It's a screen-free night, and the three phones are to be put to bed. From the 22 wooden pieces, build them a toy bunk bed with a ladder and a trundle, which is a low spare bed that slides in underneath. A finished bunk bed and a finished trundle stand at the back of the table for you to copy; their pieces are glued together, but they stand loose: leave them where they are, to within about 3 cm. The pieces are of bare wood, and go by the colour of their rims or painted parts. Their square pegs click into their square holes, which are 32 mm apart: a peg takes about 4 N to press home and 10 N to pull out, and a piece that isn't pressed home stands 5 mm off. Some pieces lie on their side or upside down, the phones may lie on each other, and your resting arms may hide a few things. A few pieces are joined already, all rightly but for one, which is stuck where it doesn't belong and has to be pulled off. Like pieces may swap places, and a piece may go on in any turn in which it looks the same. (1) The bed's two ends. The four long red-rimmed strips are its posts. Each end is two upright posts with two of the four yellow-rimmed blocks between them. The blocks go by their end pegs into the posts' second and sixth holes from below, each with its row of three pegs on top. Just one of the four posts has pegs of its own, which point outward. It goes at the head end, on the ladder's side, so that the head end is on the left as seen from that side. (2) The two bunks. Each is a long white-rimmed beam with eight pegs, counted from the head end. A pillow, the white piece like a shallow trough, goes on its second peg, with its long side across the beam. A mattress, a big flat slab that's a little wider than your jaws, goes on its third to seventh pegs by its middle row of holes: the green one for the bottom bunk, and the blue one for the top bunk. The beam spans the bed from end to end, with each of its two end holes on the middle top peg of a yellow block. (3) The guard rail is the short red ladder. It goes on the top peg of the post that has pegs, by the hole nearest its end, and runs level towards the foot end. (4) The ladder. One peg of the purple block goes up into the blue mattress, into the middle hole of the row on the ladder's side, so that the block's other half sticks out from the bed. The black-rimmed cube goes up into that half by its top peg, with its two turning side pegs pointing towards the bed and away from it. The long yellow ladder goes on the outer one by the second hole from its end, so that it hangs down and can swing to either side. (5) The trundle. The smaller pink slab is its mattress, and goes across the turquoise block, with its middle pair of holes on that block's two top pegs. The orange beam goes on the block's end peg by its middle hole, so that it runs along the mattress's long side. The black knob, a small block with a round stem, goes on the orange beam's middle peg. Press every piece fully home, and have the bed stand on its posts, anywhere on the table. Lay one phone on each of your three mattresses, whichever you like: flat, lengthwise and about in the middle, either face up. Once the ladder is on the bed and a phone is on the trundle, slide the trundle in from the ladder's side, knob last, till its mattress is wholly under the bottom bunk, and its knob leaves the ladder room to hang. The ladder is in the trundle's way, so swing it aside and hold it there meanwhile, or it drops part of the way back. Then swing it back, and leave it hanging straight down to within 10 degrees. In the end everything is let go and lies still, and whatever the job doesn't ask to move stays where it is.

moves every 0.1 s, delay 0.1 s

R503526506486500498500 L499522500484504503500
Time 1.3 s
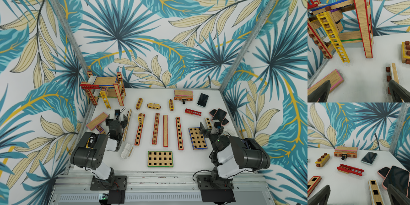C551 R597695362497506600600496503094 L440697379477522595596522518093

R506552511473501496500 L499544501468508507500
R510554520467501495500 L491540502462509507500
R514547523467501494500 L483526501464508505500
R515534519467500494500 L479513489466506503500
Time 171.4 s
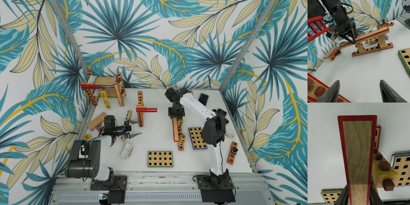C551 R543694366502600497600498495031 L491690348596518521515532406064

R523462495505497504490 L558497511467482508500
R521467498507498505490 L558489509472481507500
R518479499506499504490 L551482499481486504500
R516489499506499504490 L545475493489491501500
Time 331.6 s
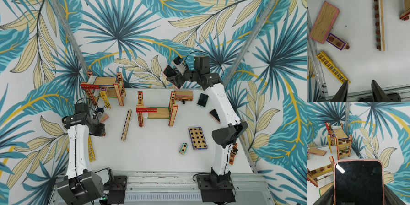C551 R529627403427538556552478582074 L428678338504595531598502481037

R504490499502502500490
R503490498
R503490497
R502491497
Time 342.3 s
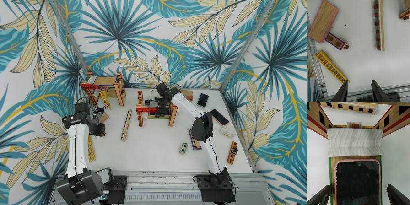C551 R510699387460591512502488599092 L428678339504595531598502481037

hold
R505493496498500499500 L497504522508493502500
R510488493497500498500 L495507544516486504500
R513483493497500498500 L511521553518485503509
R515482493497500498500 L528533552518487500509
R516481494 L544540541516491497508
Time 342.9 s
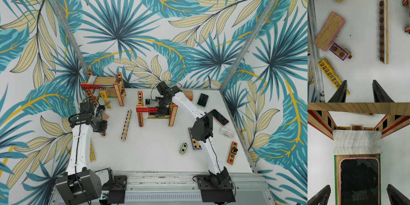C551 R511694385460591511501489599092 L432684349499591542599506489045

R516480495 L551541533516492495500
R515479498500501499500 L550538524514495495500
R515478501501502500500 L546535518513498495500
R513485502 L532530518511498496500
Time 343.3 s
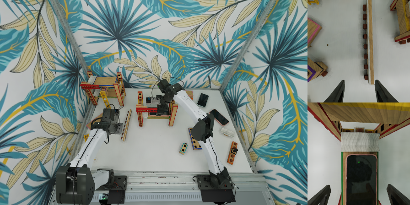C551 R512687384460591511500488599092 L449699353503587549599503488048

R511492502 L522530520508499497500
R509496501 L507534516503498499500
R508497501 L498539510498497500500
R507497502 L497529504498497501500
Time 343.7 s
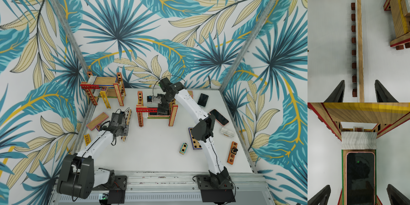C551 R513686384460591511500488599092 L454710357505586550599501489048

R507497503 L498516502
R506497502 L498506502
R505497501 L499504501
R502497500 L499505499
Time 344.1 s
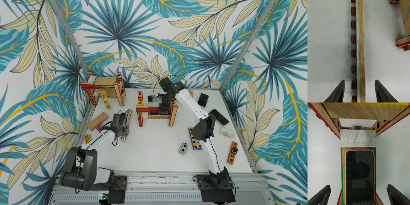C551 R515686385461591511502488599092 L454712358505586550599501489048

R501497499 L498506498
R500497499 L499506497
R500497499 L499504498
R500496500 L500503499
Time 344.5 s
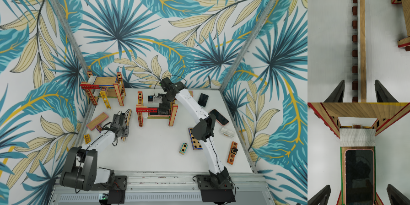C551 R515686385461591511502489599092 L453713357503586550600501491048

R501497500
R501496500
R500497500
R500496500
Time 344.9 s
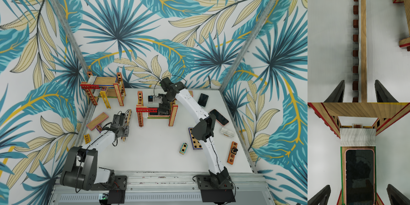C551 R515686384461591511502489599092 L453714357503586550600502491048

R500497500
R500497501
hold
hold
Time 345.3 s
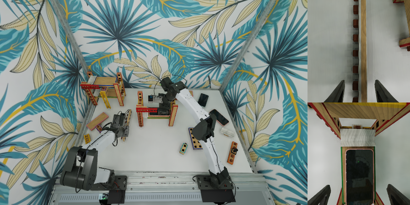C551 R515685384460591512502488599092 L453714357503586550600502491048

hold
L501503507502501499500
L502506515504501499500
L503506514504501499500
R500502500 L503507514503501499500
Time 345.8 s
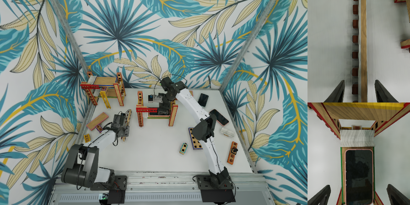C551 R515684385460591512502487599092 L453716359503586550600502491048

R501504500 L502506513503501499500
R501504500 L502506512503501499500
R501504500 L501506509502501499500
R500504499 L501505506501501499500
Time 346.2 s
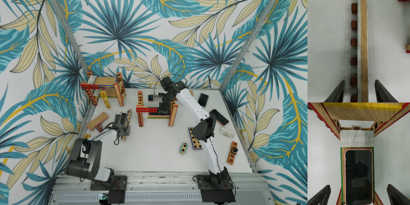C551 R515684385460591512502487599092 L454719362503586551600501491048

R500504499 L500506504
R500504500 L500507502499501500500
R501503500 L500507502
R500503500 L500506502499501500500
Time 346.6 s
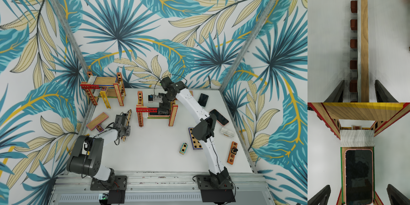C551 R515684384460591512502487599092 L454722362503587550600502491048

R500503500 L500503502
L500501502
L500499502
L500499502
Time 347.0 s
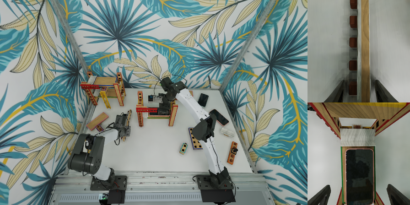C551 R515685384461591512502488599092 L454723362503587549600502491048

L500499502
hold
L500499502500501499460
L500499502500501499460
L500499501500501499470
L501499501500501500474
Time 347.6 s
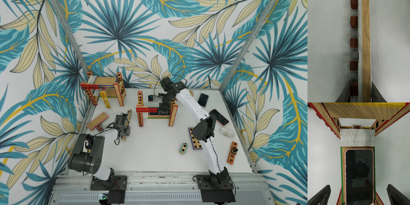C551 R515685384461591512502488599092 L453723362503587549600502491027

L501499501500500500474
L501499501500500500474
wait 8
L498494491495500500490
L497490482489499501490
L497468486493497500490
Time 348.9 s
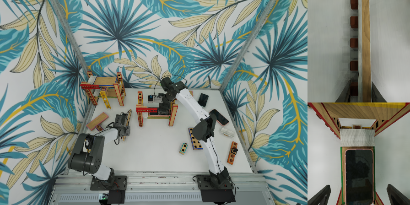C551 R515685384460591512502488599092 L453722362503588547600502490027

L498449491499495498490
L504430495509494494490
L510419496516494491490
L515420494519495488490
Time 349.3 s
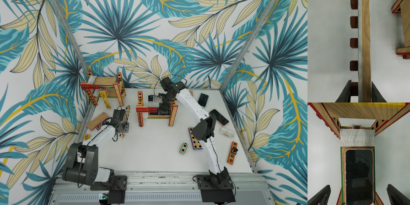C551 R515685384460591512502488599092 L453703362504585553600499495027

L519424495520496486490
L519427498520497484490
L519427500520498482490
L519424500521500481490
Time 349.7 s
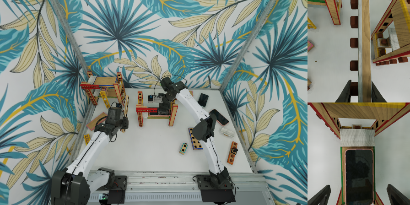C551 R515685384460591512502488599092 L459680361513571569599486496027

L519421498522501481490
L524428494519505481490
L528434491517507482490
L536447487513512483490
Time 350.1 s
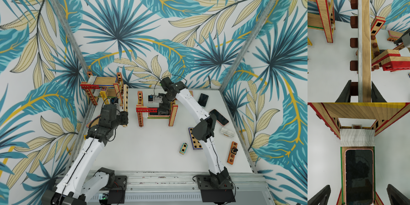C551 R515685384460591512502488599092 L464660359526554580595471490027

L542455483511515483490
L552466477508520484490
L558471473506524484490
R493490504501501507500 L562481468503527486490
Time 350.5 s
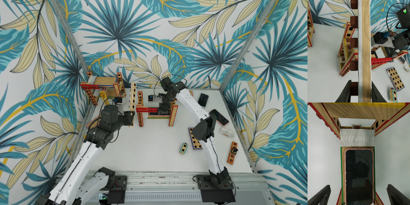C551 R515685384460591512502488599092 L479654352547548574587459472027

R487479508502503514500 L560491464500528487490
R485471509502503518500 L557499461498528488490
R487465508502504519500 L554507459495527490490
R489458505502504519500 L552512458493525490490
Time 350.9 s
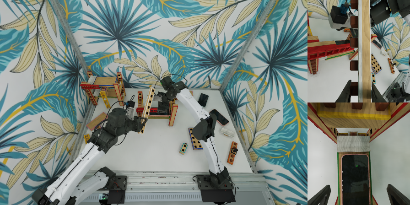C551 R512683388452586514505486599092 L496655340570546555572450452027

R490453503503503519500 L552511459492524490490
R493449500503503518500 L553510461492521489490
R496448499503503517500 L554508464491519489490
R498458497502503513500 L538502476495512490490
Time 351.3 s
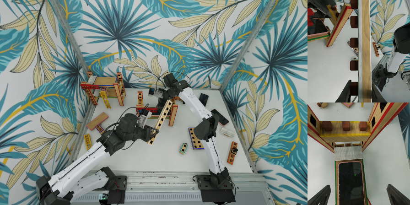C551 R510675390441579518510485598092 L512662327582549530556440444027

R498468496501502510500 L521495489498506491490
R498476495501501507500 L507489498502501492490
R499481494500500505500 L504488501503500493490
R499482494500500505500 L503491500503501494490
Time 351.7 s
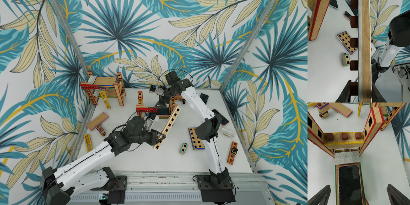C551 R510671391438576519512485598092 L517663324585547524552436444027

R500482494500500504500 L502492500503501495490
R500482495501500504500 L502493499503501495490
R501485497501500503500 L501493499502500496490
R501490498 L501494500
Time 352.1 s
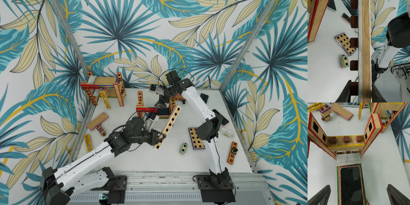C551 R509667389435574519512485598092 L517661324587543525549435442027

R501498500 L501497500
R500502501
R500503501
R500503500
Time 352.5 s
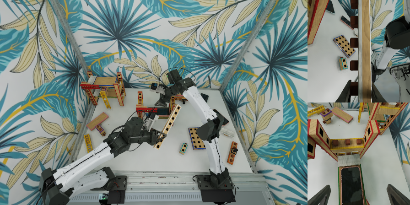C551 R510666389435573520513485598092 L518660324587542525548434442027

R500503500
R500503501
R500503501
R500503501
R500503501
R500503501
R503495501499502502500 L517510496496502500490
R505488500499503504500 L534518492491504499490
R511481498497504506500 L548523497488501496490
R515475496496505507500 L551522507487495494490
R522469492495507507496 L551518525487487490490
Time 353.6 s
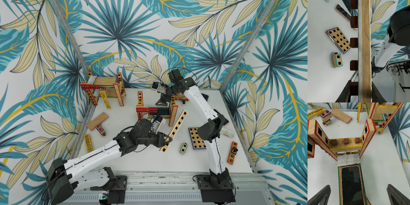C551 R512664390433572520517488598092 L530669321588546516547428449027

R528467488493508506500 L553516539487481488490
R541467482489513505492 L552525539487479489490
R552469478485516504494 L551530534488480490490
R562476472481521504494 L541526522491485492490
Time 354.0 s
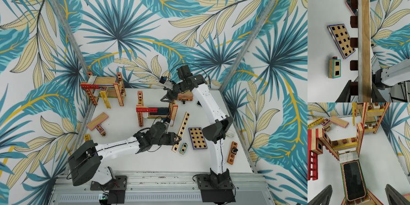C551 R524654388432570524529496596084 L544686328585549522553421470027

R565481467478524503500 L532523515494489494490
R558497462473525503493 L520506512498493494490
R549506462471525503494 L514493510501495494490
R539518463468525503488 L510485509502496494490
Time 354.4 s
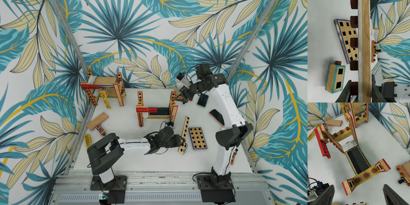C551 R545649378437573526553516583077 L550696330583550525555419480027

R533523466467526503491 L509485507503497495490
R528525468467526503487 L508488506502498497490
R526524468468526503492 L507490505502499498490
R523523468468526502489 L505493504
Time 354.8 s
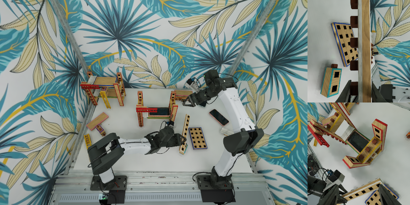C551 R555656369441579518572540557061 L552692331584546527552417480027

R520523468469526502493 L502499502
R518523467469526502500 L500504500
R517524466468527501500 L500504500
R517523468470527501500 L500502500
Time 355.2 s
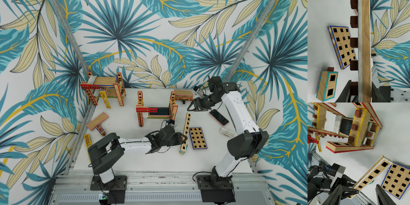C551 R561663360444582509582553522055 L553692332584546528552417480027

R516523470472527501500
R512527473477524501500
R508530476482522501500
R494531478486512500500
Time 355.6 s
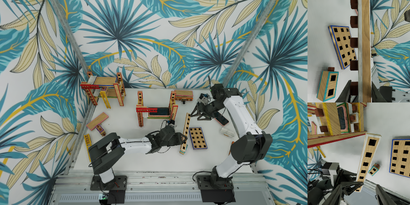C551 R566671352445583502582555487055 L553692332584546528552417480027

R483530481489504500500
R484520489494500500500
R488512493497499500500
R495505497
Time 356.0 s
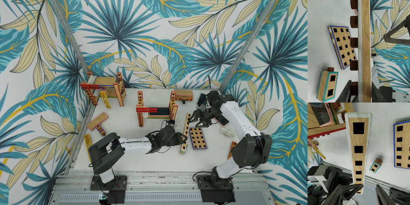C551 R563678348445583497582553479055 L553692332584546528552417480027

R498503497
R498503495
R498503494
R498502494
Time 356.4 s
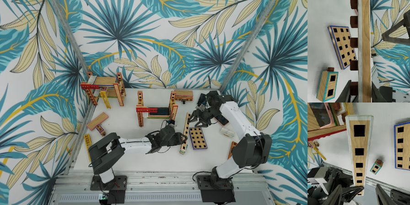C551 R562679348445583497582553478055 L553692332584546528552417480027

R498501496
R499500497
hold
hold
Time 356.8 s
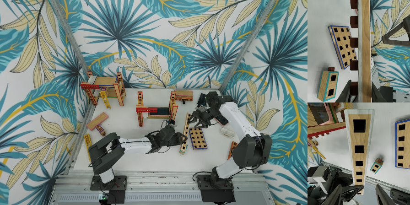C551 R562679347445583497582553478055 L553692332584546528552417480027

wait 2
R495506504501501501500
R490512507502502501500
R490510507502502501500
R490510507503502501500
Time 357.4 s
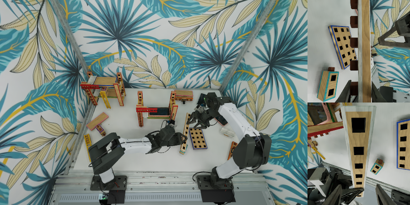C551 R560682347445583496582553478055 L553692332584546528552417480027

R491509507503502502500
R492510504
R493509502501501501500
R494506501500500501500
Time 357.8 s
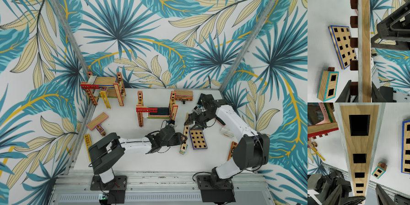C551 R558685347444583497581554477055 L553692332584546528552417480027

R495505500
R496505499500500500500
R496507498499500500500
R496506498
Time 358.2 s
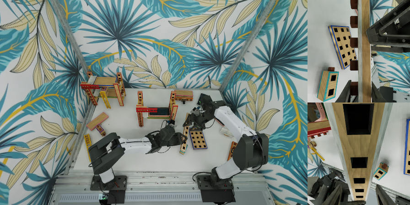C551 R556687346444582496581554477055 L553692332584546528552417480027

R498503499
hold
R500499502
R500499502
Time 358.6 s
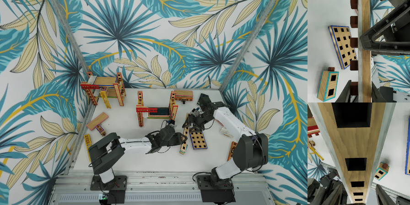C551 R556688345444582495581554477055 L553692332584546528552417480027

R500500502
hold
R500500501500499500460
R500500501500499500460
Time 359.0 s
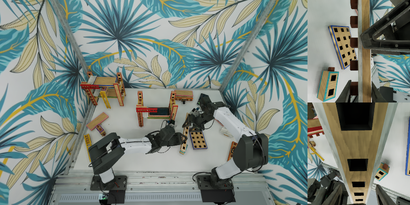C551 R556688346443582496581554477037 L553692332584546528552417480027

R500500501499499500464
R500500500499499500470
R500500500499499500470
R500500500499499500470
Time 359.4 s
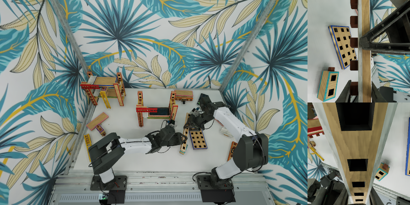C551 R556688346444582496581554477031 L553692332584546528552417480027

hold
hold
hold
hold
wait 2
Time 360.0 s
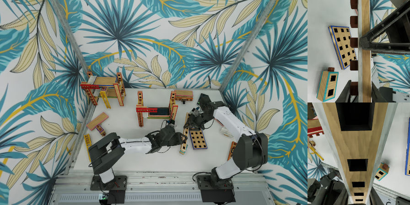C551 R556688346444582495581554477031 L553692332584546528552417480027

hold
L499501499501500500523
L499501499501500500523
L499501499500500500521
R500500502 L499502499
R500499503 L499503498
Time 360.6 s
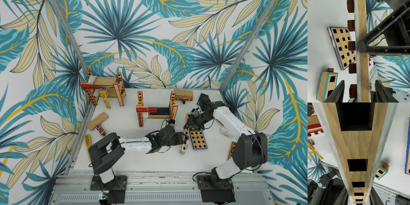C551 R556688345444582493581554477031 L553691332584545528552417479049

R500499503 L499502499
R500499503 L499502499
R500499503 L499502499
R500499503 L499502499
R500499502 L499502499
R500499502 L499502499
L499502499
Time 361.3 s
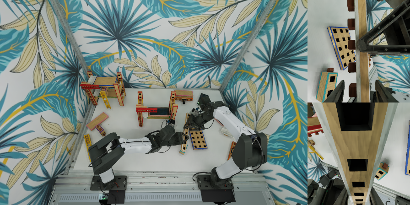C551 R555688346444582494581554478031 L553691332584545528552417479049

L499502499
L499502499
L499502499
L499502499
L499502499
hold
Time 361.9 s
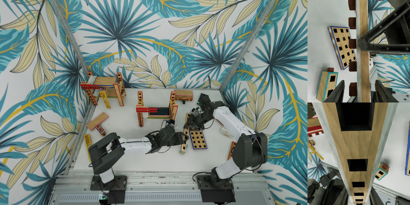C551 R555688346444582495581554478031 L553692332584546528552417480049

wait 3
R518514498500495487490 L486499492500502503500
R537528497500490474490 L473497485500504505500
R551536496498485466490 L459494480502508509500
R558539494495482463490 L455489479505512510500
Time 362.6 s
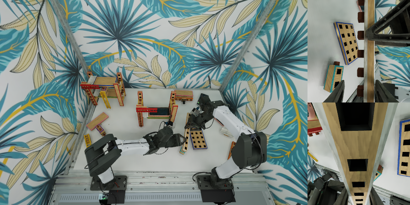C551 R561693346456590493589542482031 L546692328583550525555419479049

R558533494493482465490 L450476489511514510500
R556527496493483468490 L445468499515514511500
R548522496493485474490 L441461507521513512500
R540519495493486478490 L439458509525513514500
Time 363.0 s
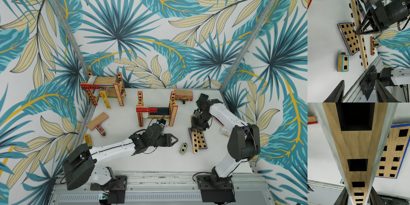C551 R574702347484597484599515494031 L529681327582552524558427463049

R532518495493488483490 L435466518526509519500
R526517496494490487490 L429475526526504523500
R520518498496493490490 L425497528520500529500
R515520500498495492490 L423514526515498533500
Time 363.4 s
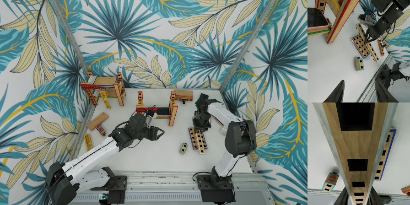C551 R580706347496598480600504501031 L508670337573557537567449447049

R511525493496496494490 L422519522509497534500
R510530484492496494490 L421517520505496534500
R509525482491496495490 L419510516502495531500
R508517486493497495490 L419507512499495528500
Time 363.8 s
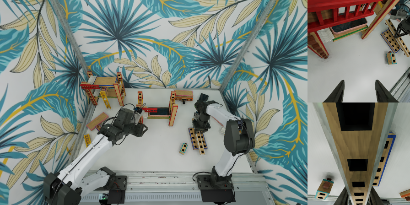C551 R581712347498597478600502502031 L484675345549574547584476451049

R508509490496497496490 L418510504494494526500
R508507490496497496490 L418511498489494524500
R509507489495497496490 L419509489486493521500
R508507488495497496490 L419507483484493518500
